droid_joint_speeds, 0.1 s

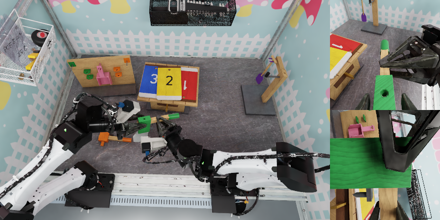R joints 78 69 29 40 44 -79, 188 15 255, 83 56 -3, 12 -13 98, 18. L joints -33 46 45 -27 37 15, 171 76 273, 28 -88 -38, -95 -31 4, 38. Camera -139 -19 922, 48 2 -87, 4 -100 0

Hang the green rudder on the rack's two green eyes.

[0.00, 0.00, 0.00, 0.00, 0.00, 0.00, 1.00, 0.01, 0.02, 0.04, -0.05, 0.01, -0.01, 0.60]
